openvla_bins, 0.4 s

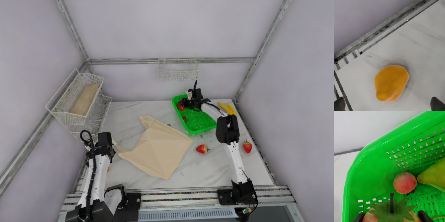R 120 -55 1071, -52 -1 85, 82 24 51, 55. L -373 268 745, -57 41 71, 49 -52 70, 91. Camera 860, 0 -66 -75

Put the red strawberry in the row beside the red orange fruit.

130 125 123 127 128 128 138 128 128 128 128 128 128 255
